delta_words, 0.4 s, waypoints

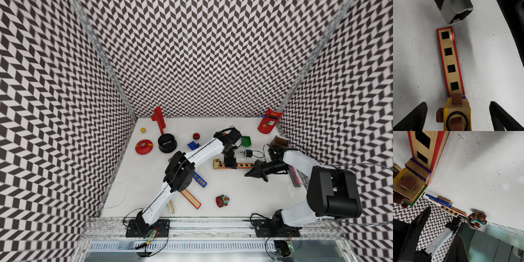R 264 711 270, -80 60 -6, 44 51 -74, 0. L 220 723 353, 49 87 -9, -17 0 -99, 76. Camera 797, -1 78 63, 100 1 0

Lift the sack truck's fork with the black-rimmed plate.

R right 0 L left 20 up 35 away 5 tipaway 1 tipright 1 open 1
